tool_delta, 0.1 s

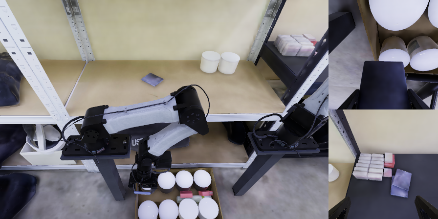R 675 182 620, -4 55 84, 100 -1 5, 95. L -74 777 269, -9 95 -31, 100 9 -2, 70. Camera 974, 2 72 70, 100 -2 0

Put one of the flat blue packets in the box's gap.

R500500500 L513530507488508493494
